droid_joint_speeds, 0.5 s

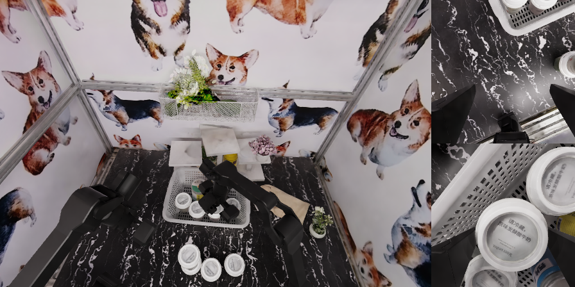R joints 40 121 103 -73 -8 -90, 297 -28 96, -9 10 -99, 77 64 -1, 71. L joints -25 64 77 -89 0 3, 168 225 243, 22 -10 -97, -47 -88 -1, 82. Camera -91 -11 893, 69 -1 -72, 1 -100 3

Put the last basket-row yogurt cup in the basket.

[0.00, 0.00, -0.07, 0.08, 0.00, 0.00, 0.23, 0.00, 0.00, 0.00, 0.00, 0.00, 0.00, 0.05]
